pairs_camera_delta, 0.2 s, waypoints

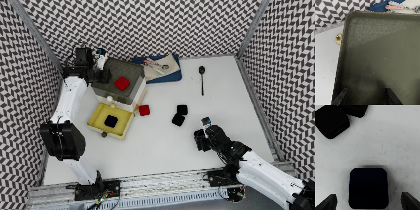R 227 153 938, -21 -14 97, 93 -32 16, 81. L -253 -144 916, 17 -14 98, 96 23 -13, 43. Camera 942, -2 -49 -87

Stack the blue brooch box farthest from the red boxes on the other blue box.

R: position x=-3 y=-2 z=+7 rotation rx=+0.5 ry=-0.3 rz=+0.2 grip=+1 | L: position x=-1 y=+20 z=+22 rotation rx=-5.4 ry=-0.4 rz=+0.3 grip=+1
